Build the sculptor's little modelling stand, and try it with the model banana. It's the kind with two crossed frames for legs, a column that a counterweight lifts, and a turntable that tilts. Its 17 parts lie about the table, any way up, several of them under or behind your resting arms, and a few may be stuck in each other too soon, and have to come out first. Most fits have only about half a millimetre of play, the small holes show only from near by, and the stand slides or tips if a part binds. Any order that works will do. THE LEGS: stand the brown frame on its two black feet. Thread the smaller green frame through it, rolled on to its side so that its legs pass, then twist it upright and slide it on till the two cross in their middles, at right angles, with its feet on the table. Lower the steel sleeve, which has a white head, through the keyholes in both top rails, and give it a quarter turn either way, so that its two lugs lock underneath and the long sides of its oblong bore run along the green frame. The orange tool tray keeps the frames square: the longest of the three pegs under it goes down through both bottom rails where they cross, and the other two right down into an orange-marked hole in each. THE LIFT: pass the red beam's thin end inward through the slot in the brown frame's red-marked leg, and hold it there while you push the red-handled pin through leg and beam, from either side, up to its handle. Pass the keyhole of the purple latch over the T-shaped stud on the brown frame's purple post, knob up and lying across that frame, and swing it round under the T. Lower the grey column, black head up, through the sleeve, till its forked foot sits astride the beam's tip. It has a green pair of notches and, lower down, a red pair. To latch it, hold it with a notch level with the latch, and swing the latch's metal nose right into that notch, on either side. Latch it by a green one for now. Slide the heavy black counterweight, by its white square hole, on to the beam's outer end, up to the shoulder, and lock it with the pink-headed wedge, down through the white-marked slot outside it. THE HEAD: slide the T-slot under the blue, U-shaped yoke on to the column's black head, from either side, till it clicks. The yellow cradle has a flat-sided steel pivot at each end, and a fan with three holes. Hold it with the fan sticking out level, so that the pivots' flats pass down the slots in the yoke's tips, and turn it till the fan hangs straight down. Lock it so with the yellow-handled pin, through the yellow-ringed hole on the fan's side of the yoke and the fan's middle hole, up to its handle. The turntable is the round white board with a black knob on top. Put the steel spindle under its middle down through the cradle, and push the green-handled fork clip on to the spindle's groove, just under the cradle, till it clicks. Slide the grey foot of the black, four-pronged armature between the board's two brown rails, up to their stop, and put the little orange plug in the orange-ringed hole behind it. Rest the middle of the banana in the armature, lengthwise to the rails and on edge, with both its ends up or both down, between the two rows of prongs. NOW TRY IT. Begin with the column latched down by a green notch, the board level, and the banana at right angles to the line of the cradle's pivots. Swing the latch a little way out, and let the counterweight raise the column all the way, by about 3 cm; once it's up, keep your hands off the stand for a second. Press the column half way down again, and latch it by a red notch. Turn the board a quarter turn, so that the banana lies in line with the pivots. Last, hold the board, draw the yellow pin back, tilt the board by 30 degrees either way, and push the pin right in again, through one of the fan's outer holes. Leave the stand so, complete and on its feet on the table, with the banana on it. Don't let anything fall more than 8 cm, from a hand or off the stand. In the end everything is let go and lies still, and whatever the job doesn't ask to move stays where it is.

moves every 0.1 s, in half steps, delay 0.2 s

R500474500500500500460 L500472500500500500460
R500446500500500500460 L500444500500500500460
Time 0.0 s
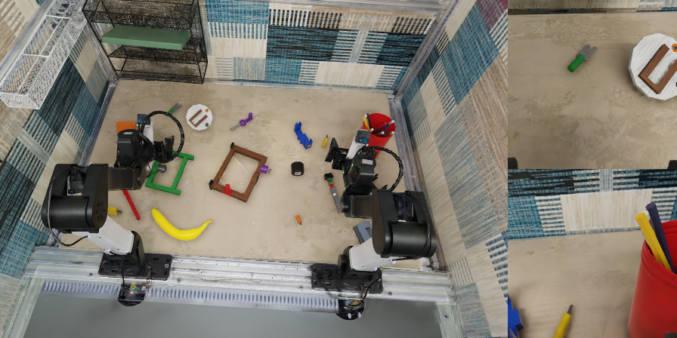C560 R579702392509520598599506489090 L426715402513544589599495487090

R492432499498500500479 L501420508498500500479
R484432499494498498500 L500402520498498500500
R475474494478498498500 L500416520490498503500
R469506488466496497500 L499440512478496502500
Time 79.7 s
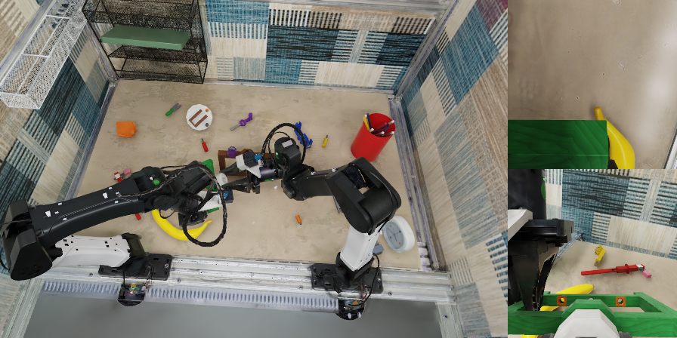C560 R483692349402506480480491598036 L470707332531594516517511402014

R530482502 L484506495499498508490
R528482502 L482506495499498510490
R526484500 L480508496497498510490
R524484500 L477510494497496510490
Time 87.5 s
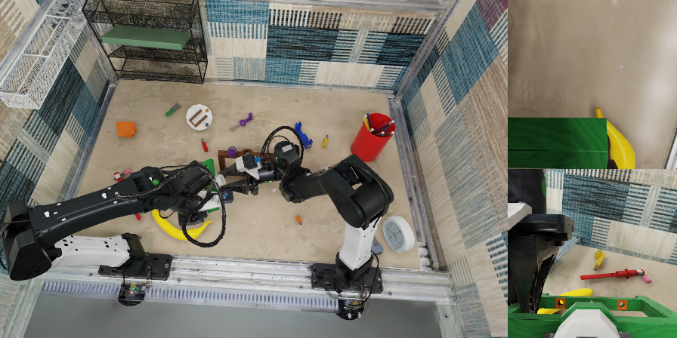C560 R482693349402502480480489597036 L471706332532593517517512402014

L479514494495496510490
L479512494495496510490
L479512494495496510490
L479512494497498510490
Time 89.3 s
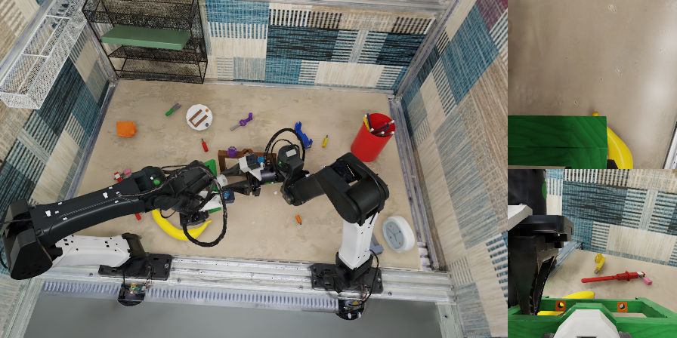C560 R483693349402498481481492598036 L472706332533593516516511402014

R502492504505506508490 L478510498499496510490
R502492504504504506490 L476510498499496510490
R502492504506504504490 L476510500499494510490
R502492504506502502490 L476510500499494510490
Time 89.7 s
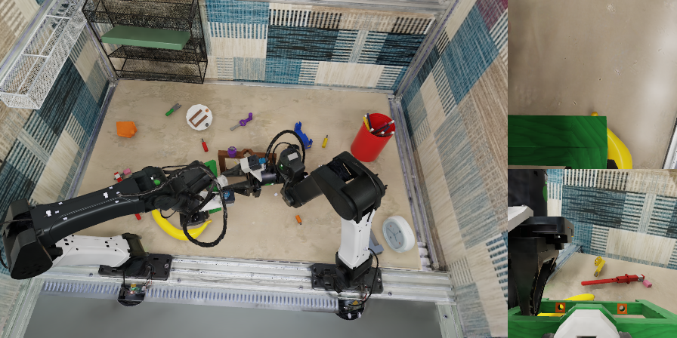C560 R483693348402496481481492598036 L472706331533593515516511402014

R504492504506502500490 L476510500499494510490
R504490504506500498490 L476510500499494510490
R504490506506500496490 L476510500499494510490
R504490506506500496490 L476510500499494510490
R504490506506500494490 L476510500499494510490
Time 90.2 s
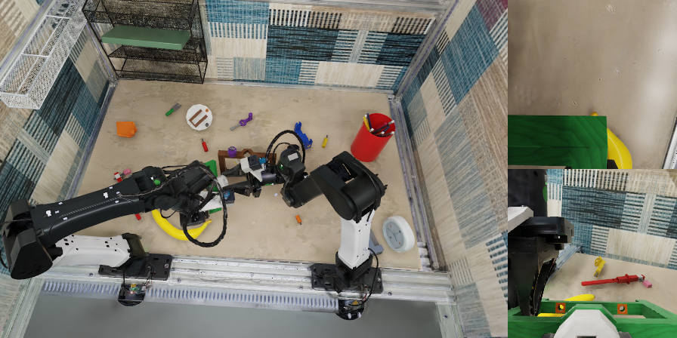C560 R483693348402496481481492598036 L472706331533593515516510402014

R504492504506500494490 L474510498499494510490
R504492504507498493490 L474510498499494512490
R502492504507498493490 L472512498499494512490
R502494504507496493490 L470512496497494512490
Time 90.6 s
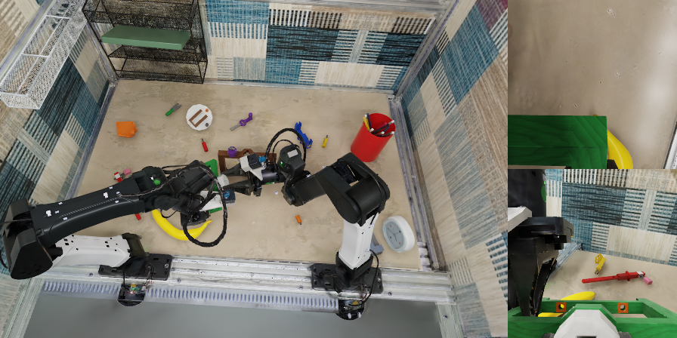C560 R483693349402498481481493598036 L473706332534593516516511402014

R504494502507496493490 L470512496497496512490
R504494502507496493490 L470512496497496514490
R504494500506496494490 L467512495497496514490
R504496500506498496490 L467514495497496514490
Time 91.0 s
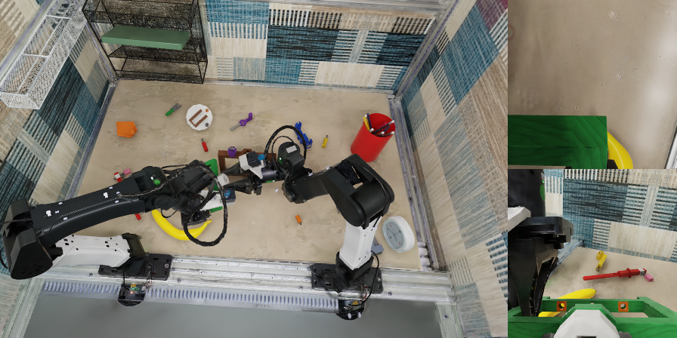C560 R483692349402501480480494598036 L473706332535592516517511402014

R504498500506498498490 L465514493497498516490
R504498500 L465514493497498516490
R504498500506500502490 L465514493497498516490
R504498500506500504490 L465514493497498516490
